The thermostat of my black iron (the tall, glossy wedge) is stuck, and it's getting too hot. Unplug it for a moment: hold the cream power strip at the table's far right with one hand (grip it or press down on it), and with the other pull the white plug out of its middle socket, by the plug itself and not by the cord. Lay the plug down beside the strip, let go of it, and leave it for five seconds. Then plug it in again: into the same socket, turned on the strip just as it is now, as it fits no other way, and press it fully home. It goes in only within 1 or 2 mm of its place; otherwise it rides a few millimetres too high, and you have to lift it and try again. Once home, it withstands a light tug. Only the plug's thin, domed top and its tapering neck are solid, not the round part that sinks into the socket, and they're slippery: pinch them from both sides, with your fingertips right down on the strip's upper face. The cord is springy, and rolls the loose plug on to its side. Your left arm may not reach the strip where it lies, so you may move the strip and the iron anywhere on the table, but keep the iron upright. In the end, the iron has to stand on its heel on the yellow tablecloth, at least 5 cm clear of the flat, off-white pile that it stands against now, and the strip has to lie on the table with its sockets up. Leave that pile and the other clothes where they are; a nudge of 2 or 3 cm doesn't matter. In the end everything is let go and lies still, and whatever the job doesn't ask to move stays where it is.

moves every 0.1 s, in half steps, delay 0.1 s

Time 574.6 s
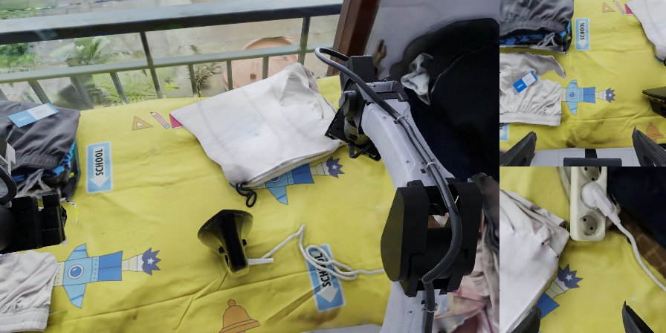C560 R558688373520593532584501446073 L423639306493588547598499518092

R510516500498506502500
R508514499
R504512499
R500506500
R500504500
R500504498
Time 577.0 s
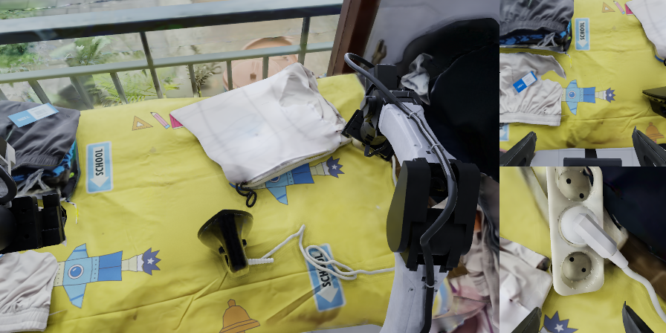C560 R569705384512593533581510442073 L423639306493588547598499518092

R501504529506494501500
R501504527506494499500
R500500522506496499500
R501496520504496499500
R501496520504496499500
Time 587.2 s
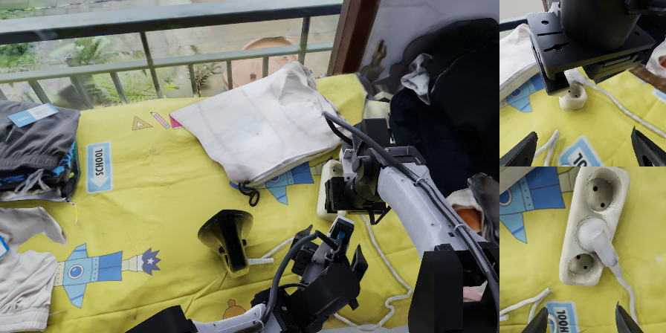C560 R548696340487597519599512506059 L543692321537540584591500459089

R515484531497460504494 L502540559514468488495
R515486529497464504494 L500530561514468488495
R515486529499466504500 L498526557512470490500
R514488527501472504500 L495520552510474490500
R512490522503480505500 L492504543508480491500
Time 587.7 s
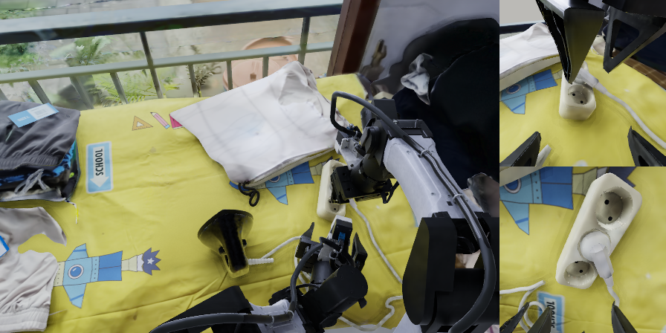C560 R551694344482598509595515526053 L545704329525531592597499474083

R514488523501474504495 L490494535505484493500
R518486525497470504495 L493486529505488493500
R519488530497468504500 L496486526504490490500
R516492525501476504500 L496490526503492492500
R514492523501478504494 L496492524501492494500
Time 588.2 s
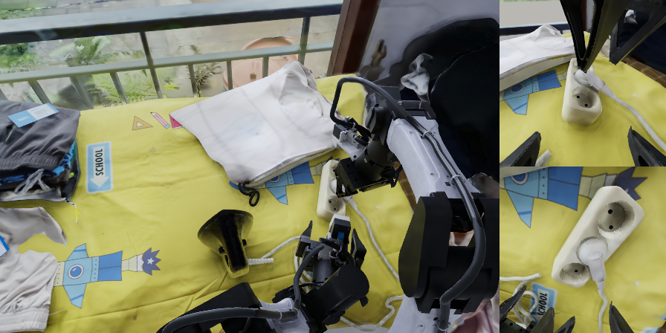C560 R553693347481598500590518539048 L545704331521529593598498478083

R515490521501476504494 L497494520501494494500
R518490525499474504500 L498496510
R518492523499474504500
R516494523501478504500
R513494517503486505500
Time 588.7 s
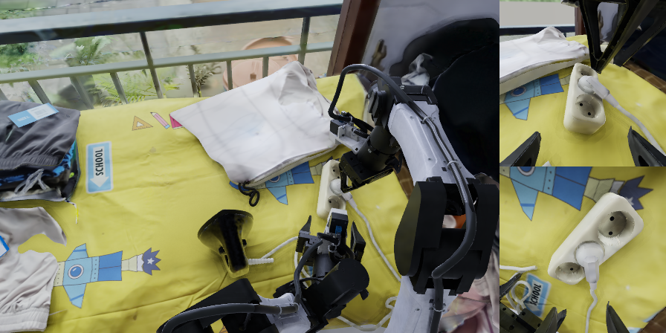C560 R554692349480598493584521550043 L544703334520528594598496481083

R512494512505492505500
R510496510506496503500
R511496508504498503500
R509496508
R508496510
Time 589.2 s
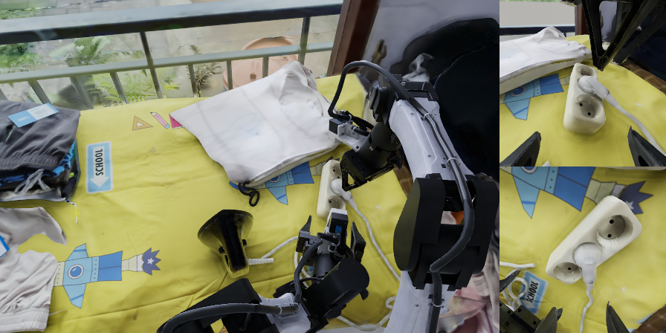C560 R555692350480598493582521553043 L544703334520527594598495481083

R507498507
R503500505
hold
hold
hold
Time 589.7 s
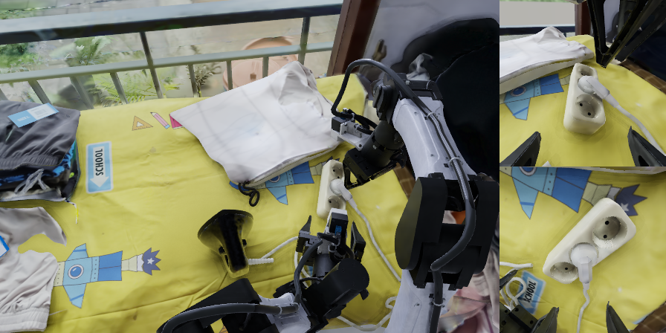C560 R556692351479598494582521553043 L544703334520527594598495481083

hold
L505514519
L508526538
L506526534
L509522530
L518512525502506500500
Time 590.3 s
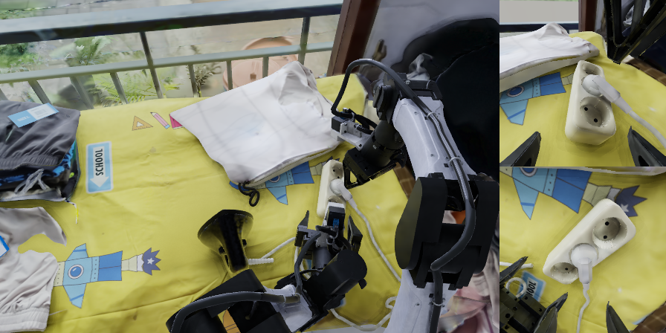C560 R556692351479597494582521553043 L544707339517528594599496484083

L520512528502506500500
L511514518500506502500
L509514516500506502500
L509514516498506500500
L509516518498506500500
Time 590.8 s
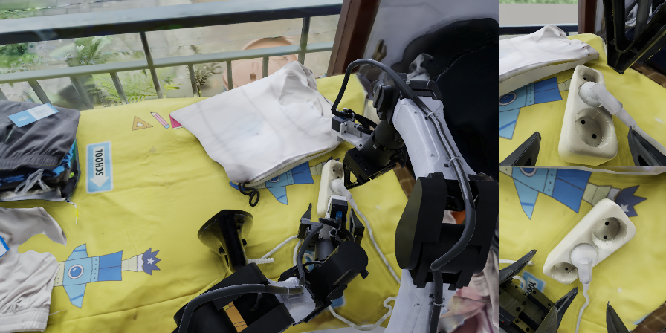C560 R556692351479597494582521553043 L546708344517526595599496484083

L507518516498506500500
L505518507498506502460
L506512501498506502460
L507508497498506502460
L507508497498506502460
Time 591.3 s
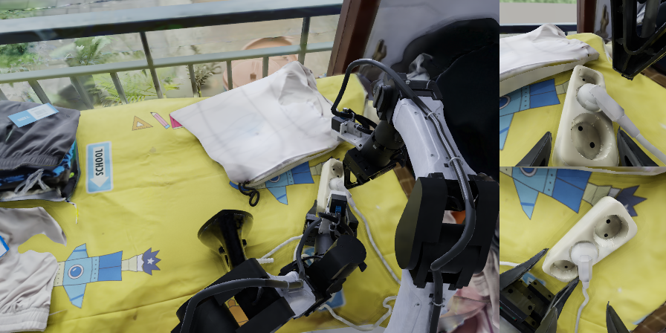C560 R556692351479597494582521553043 L546709346518527595598496483061

L505508497498504502460
L505514497
L505520497
L505524497
L503522496
L503522496
L501524496
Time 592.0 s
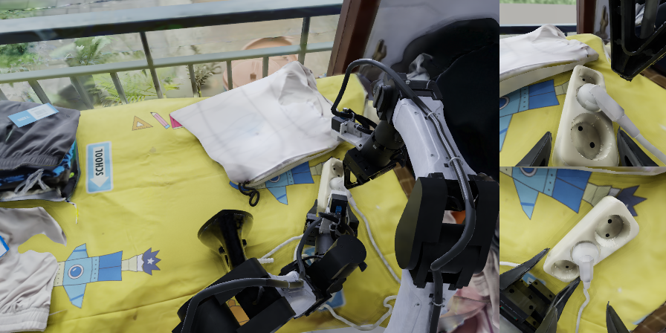C560 R556692351479597494582521553043 L547709347518526595598495483061

L501524496
L501524494
L501522494
L501522494
L501522494
L501522494
L501522494
L501522494
L501522494
L501522494
R496522499 L501522494
R494540501500504500500 L501522494
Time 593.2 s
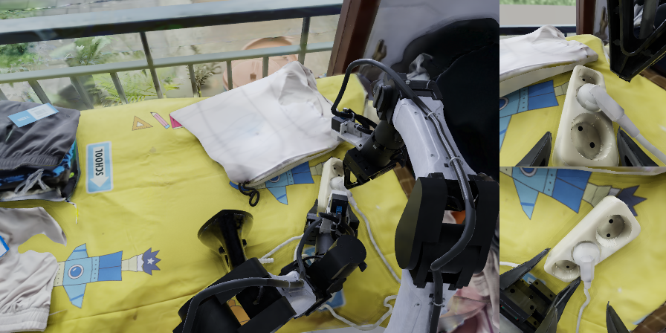C560 R556692351479598495582521554043 L547709347518526595598495483061

R491546492 L499522494
R489550482492504501500 L499522494
R489546484494504501500 L499522494
R487544483494504501500 L499522494
R489534482492504501500 L499522494
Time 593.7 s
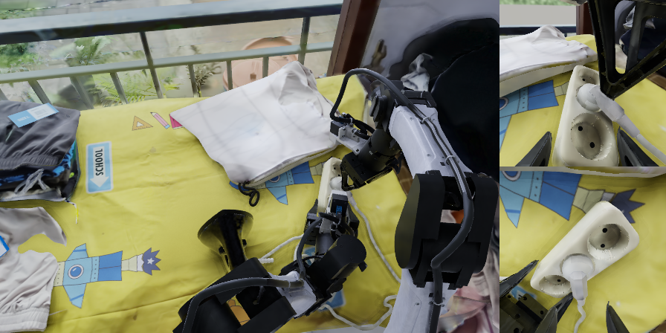C560 R556698352479598497583519552043 L547709347518525595598495483061

R489530482492502501500 L499522494
R489528484494500501500 L499522494
R487528483494500501500 L499522494
R487530483494500501500 L499522494
R487530483494500501500 L499522494
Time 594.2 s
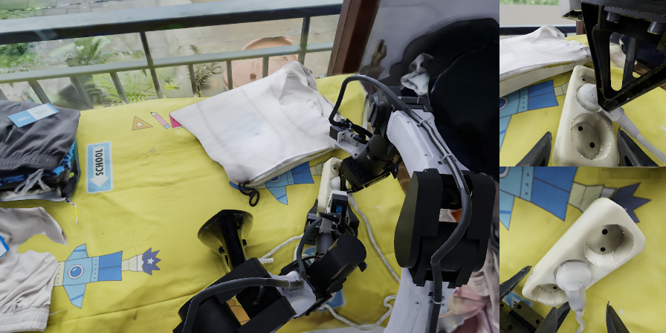C560 R556702352479598497584520550043 L547709347518525595598495483061

R485530481494498501500 L499522494
R485524481494498501500 L499522494
R485518483494498501500 L499522494
R485514483494498501500 L499522494
R484514485494498501500 L499522494
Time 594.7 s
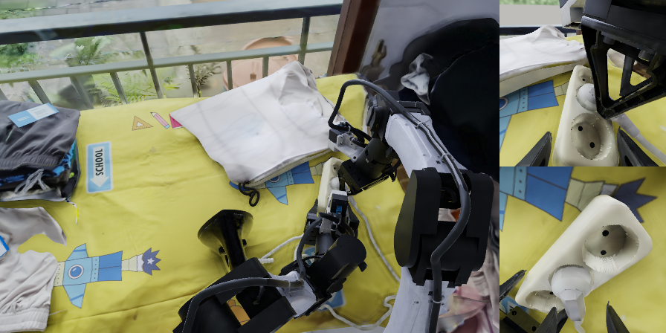C560 R556704352479598497584520550043 L547709347518525595598495483061

R484514485494498501500 L499522494
R484514485494498501500 L499522494
R488512486 L499522494
R495508491 L499522494
R497504493 L499522494
R497504493 L499522494
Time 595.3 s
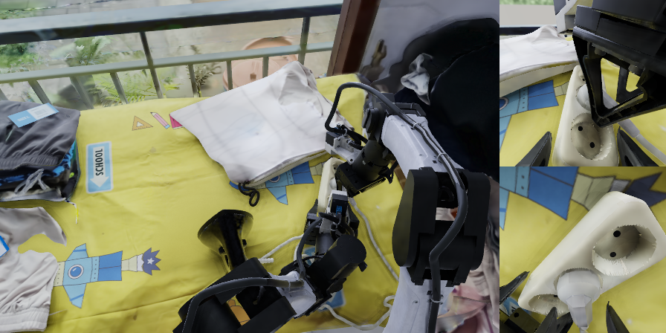C560 R554705351479598495584521550043 L547709347518525595598495483061

R497504493 L499522494
R497504493 L499522494
R497504493 L499520494
R497504493 L499520494
R497504493 L499522494
R497504493 L499520494
R497504493 L499520494
R497504493 L499520494
R497504493498500502484 L499522494
R497504493498500502484 L501522494
R502506498500500498491 L499522494
R503506496 L499522494
R503506496 L499520494
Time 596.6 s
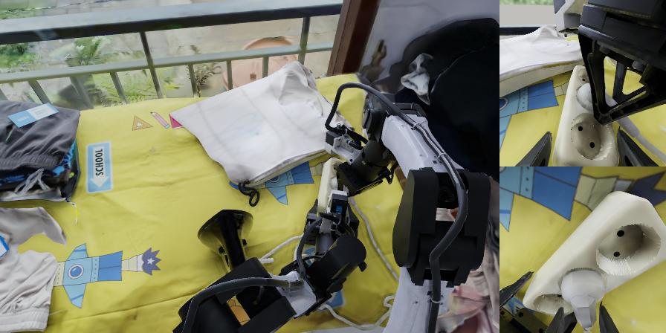C560 R554705350477597495584522549030 L547709347518525595598495483061

R503506496 L499520494
R503506496498496498471 L499522494
R503506496 L499520494
R501508496498496498475 L499522494
R501508496498496498475 L499520494
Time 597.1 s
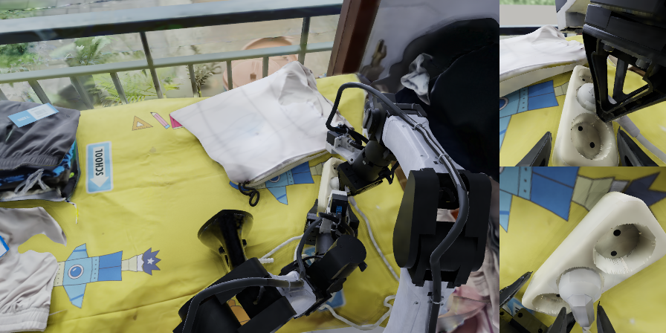C560 R554705351477597496585522548026 L547709347518525595598495483061

R501508496498496498475 L499520494
R501508496 L499520494
R501508496 L499520494
R501508496 L499520494
R501508496 L499520494
R501508496 L499520494
R501508494 L499520494
R501508496 L499520494
R501508496 L499520494
R501508496 L499520494
R501508496 L499520494
R501508496 L499520494
R501508496 L499520494
R501508496 L499520494
R501502496 L499520494
R501494496 L499520494
R501488496 L499520494
R500482498 L499520494
R500474500 L499520494
R500466500 L499520494
R500450500 L499520494
R500434500 L499520494495504503490
R500436502 L499522494497504506490
R493442503505496505490 L495522495496502510490
R489448504505496507490 L490526496496502513490
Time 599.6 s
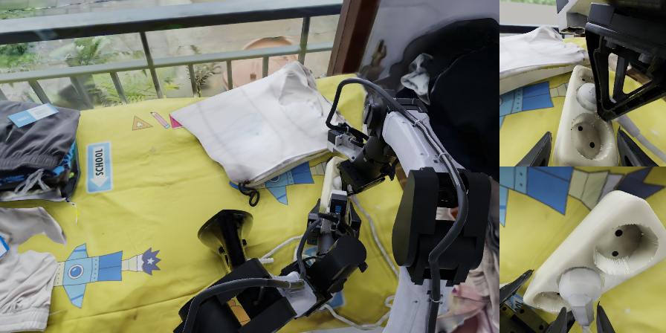C560 R555703350481598493585520548025 L548708347520524595598489482061

R489448504505496507490 L490528496496502513490
R489448504507496507490 L489526496496502513490
R489450504507496507490 L489526496496502513490
R489454504507496507490 L489530496495502515490
R489454504509496508490 L489530496495502515490
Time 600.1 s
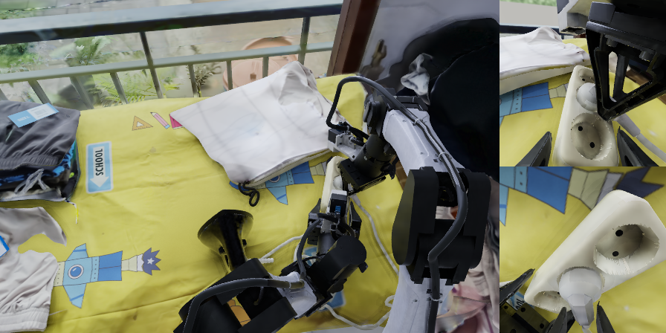C560 R556701350482598492585520548025 L549707347521523595598488481061

R487462504509498508490 L489532496495502515490
R500480524514500500490 L486520498496498510490
R509494518509502497490 L486520498497498508490
R510504512505504495490 L486518498497498506490
R511506506 L486518498497498506490
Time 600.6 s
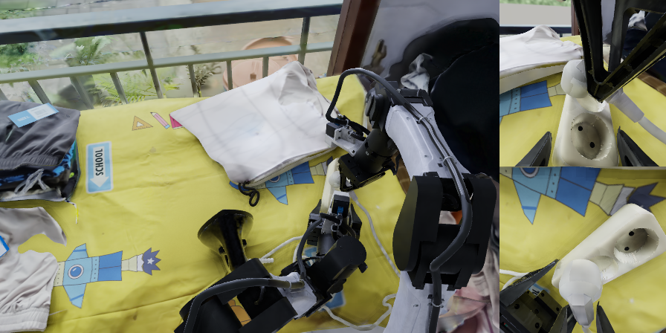C560 R553696350476597494583523551025 L549709346522525594598493480061

R510504500 L486518498497496506490
R511504498 L486518498497496506490
R509504497 L486518498497496506490
R507504497 L486518498497496506490
R505504497 L486518498497496506490
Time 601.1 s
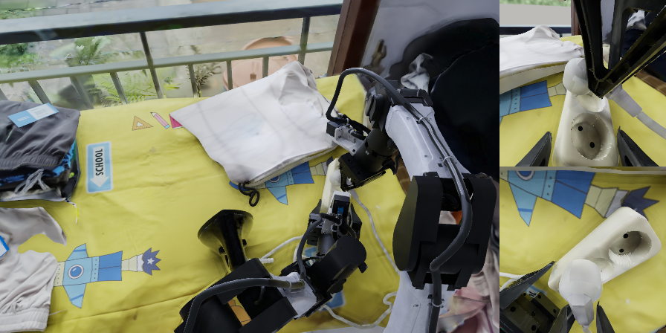C560 R553696351478597495583522551025 L549709346522525594598493479061

R503504496 L486518498497496506490
R501504496 L486518498497496506490
R499504496 L486518498497496506490
R499502496 L486518498497496506490
L486518498497496506490
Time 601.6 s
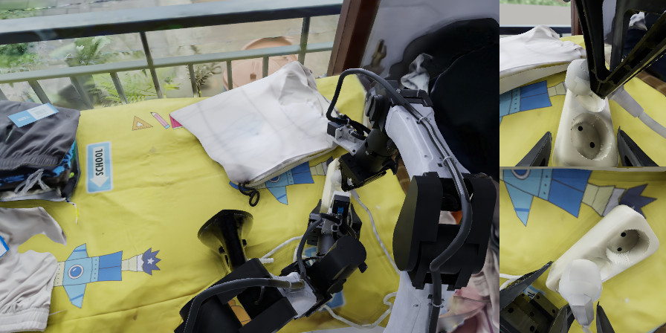C560 R554696350479598494584521550025 L549709346522525594598493479061

L486518498497496506490
L486518498497496506490
R528500491 L486516498497496506490
R558500484 L486512498497496506490
R561498486 L486512498497496506490
R569498486 L486510498497496506490
R572498484500494502490 L486508498497496506490
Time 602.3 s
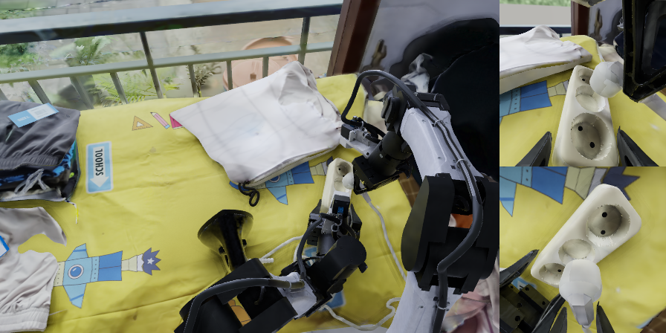C560 R562697349478597495585521547025 L549709346522525594598493479061

R564500483500494502490 L486506498497496506490
R566502483500492500490 L486504498497496506490
R566506485500492500490 L486502498497496504490
R560526484500492500490 L486502498
R549542488500492500490 L486502498
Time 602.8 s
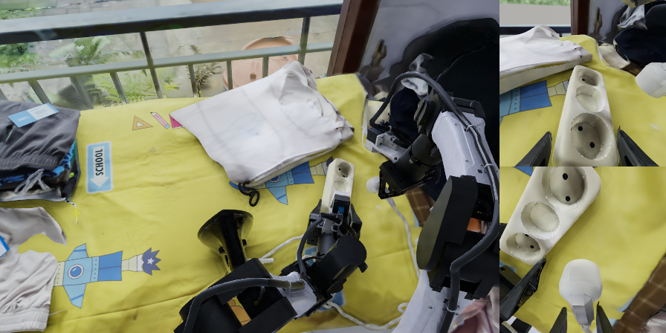C560 R575697346477597496586522546025 L549709346522525594598494479061

R526542488498490502490 L486502498
R512544492496492501490 L486502498
R507548495496494501490 L486502498
R505552495494494501490 L486502498
R505550493492494501490 L486502498
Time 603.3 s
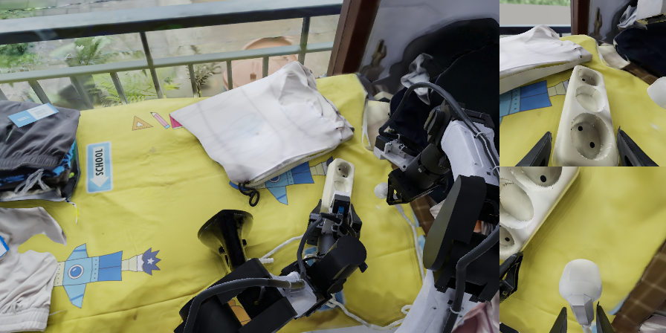C560 R578702345478597498585521548025 L549709346522525594598494479061

R506550491491496503490 L486502498
R506546491491496503490 L486502498
R504546490489496502490 L486502498
R505546493491496503490 L486502498
R505548493491496503490 L486502498
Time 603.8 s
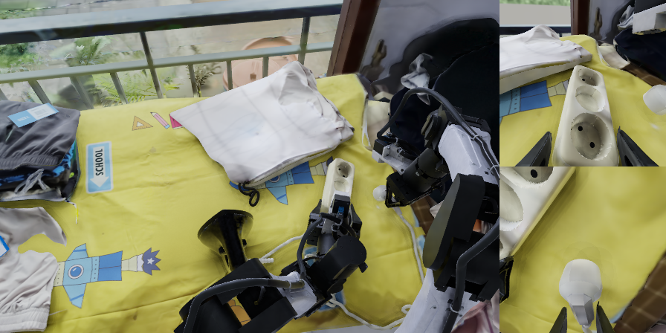C560 R578705345478598498585520548025 L549709347522525594598494479061

R504550490489496502490 L486502498
R504544489489496502490 L486502498
R504540489489496502490 L486502498
R504536489489496502490 L486502498
R504536489489496502490 L486502498
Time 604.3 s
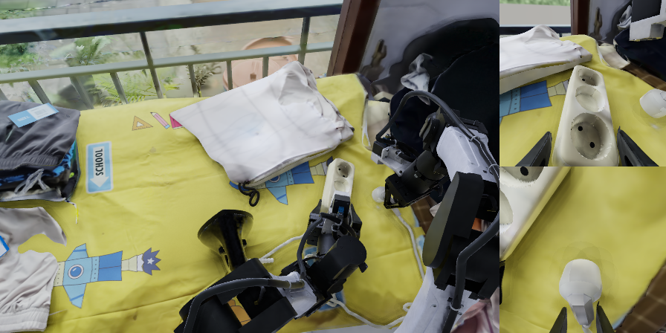C560 R578707345478598498585520548025 L549709347522525594598494479061

R504536489489496502490 L486502498
R504536489489496502490 L486502498
R504530490491496503490 L486502498
R503520492 L486502498
R505514495 L486502498
R505510495 L486502498
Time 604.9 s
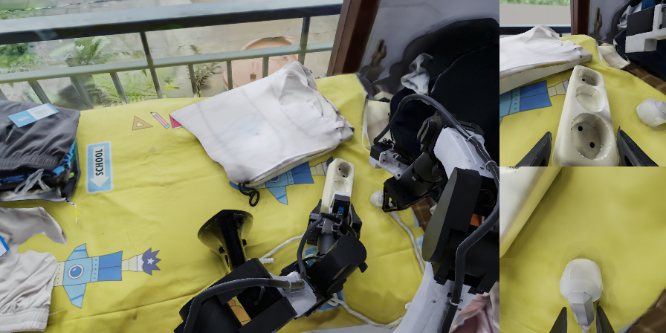C560 R578710345477597494584523550024 L549709347522525594598494479061

R505506497 L486502498
L486502498
L486502498
L486502498
L486502498
R500500500500500500520 L486502498497496504523
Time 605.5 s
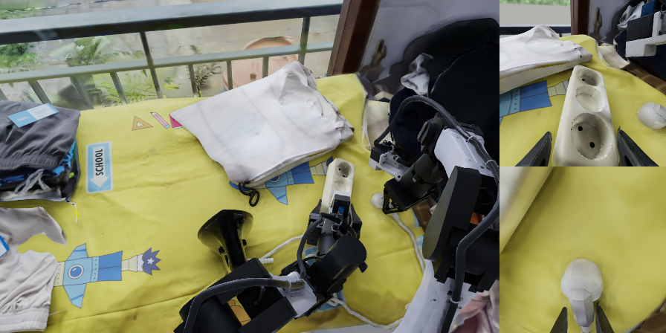C560 R578711344476597494584524549024 L549709347522525594598494479061

R500498500500500500520 L486502498497496504523
R500498500502500500516 L486498498498496502518
R493492505 L484492501502492500500
R493492503 L484490501502492500500
R493492503 L484492501502492500500
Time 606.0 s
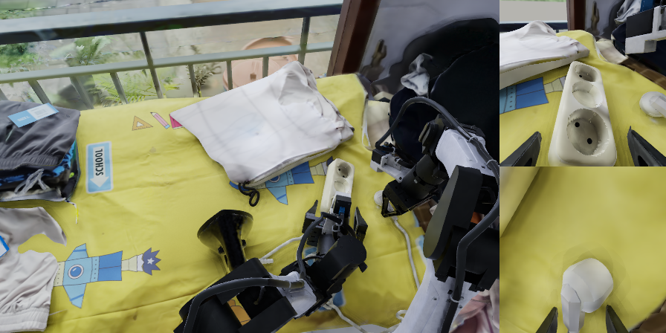C560 R580712344477597493584524549042 L549710346524527593597495477082

R493468503 L483464491502492500500
R493444503 L485438481502492500500
R495422507 L487410469502492498500
R500402524513502496500 L498376463508492491500
R501416531517502495500 L508350457508502487500
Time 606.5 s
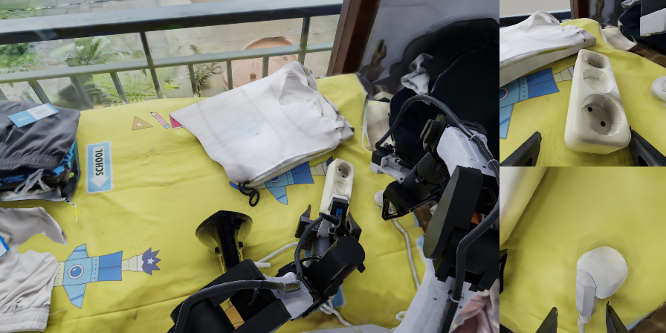C560 R579708341475596487583528548042 L543713342518538591598504479082

R501434529517502495500 L524348470514506480500
R498448524517502497500 L533362483518506477500
R496452522515502496500 L531370475511512482500
R496452522515502496500 L525376460504520487500
R496452522515502496500 L527346448503526484500
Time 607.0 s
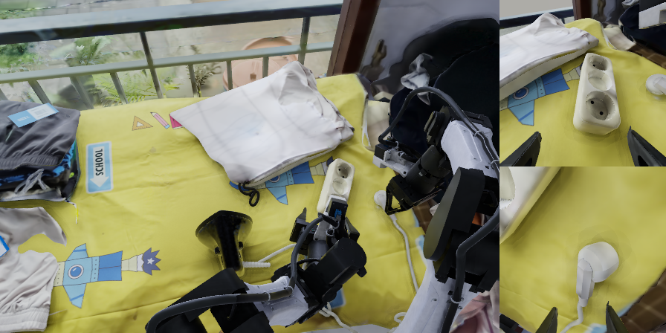C560 R579704342476596488583526549042 L540705336519543588597507476082

R497458518513502498500 L537348464510522477500
R496472511508502499500 L536350457510524479500
R493490505 L527366448504526487500
R494500501 L515358438502530488500
R494502501 L524360457509522481500
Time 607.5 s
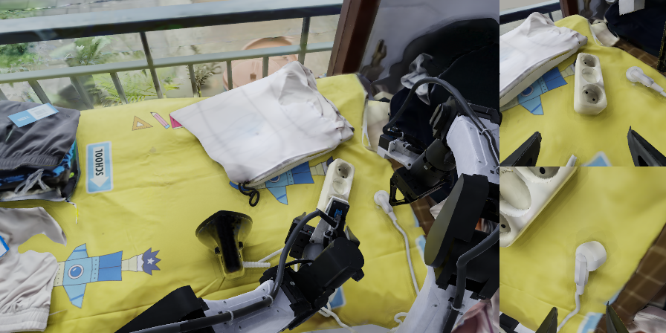C560 R580699344478597494584522549042 L539693328529550581593505464082

R494502499 L515360458512522480500
R496502501 L506372452509524485500
L489368445506526489500
L485354449509528485500
L478354452509528483500
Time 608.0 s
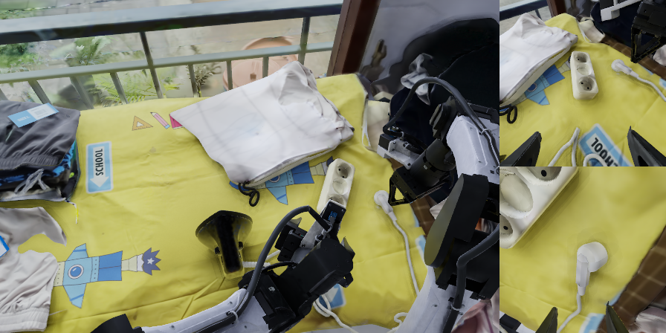C560 R580699344477597495584523549042 L534681319538555574588504453082

L471362454509526485500
L464368459509526485500
L462370459509526485500
L481388470513520484500
L481390470513520484500
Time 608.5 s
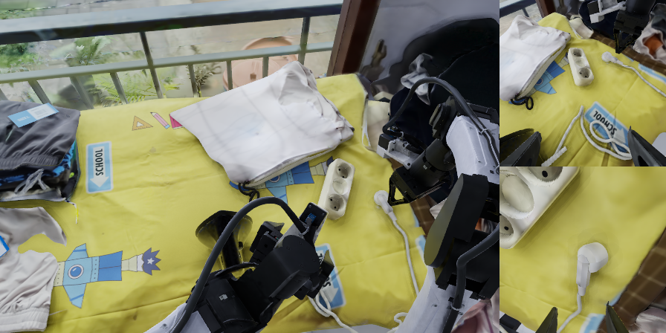C560 R579699345477597494584523549042 L524670311545560566582502443082

L467396468510522490500
L454384464510522488500
L476382476515520482500
L475380477518522481500
L463384477515524484500
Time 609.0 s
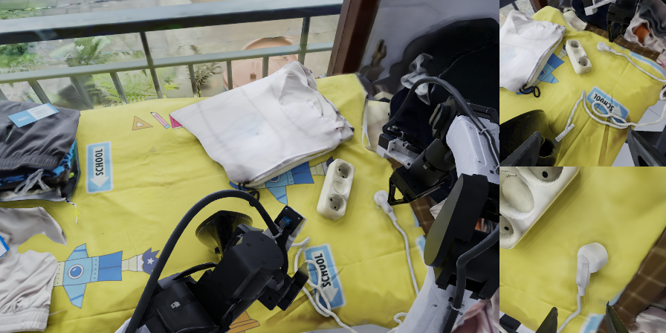C560 R579699345477597495584522549042 L514665304549566557576500435082

L457372476515526482500
L455362480518516481500
L450366481519508483500
L452376486519500485500
L444384494518494487500
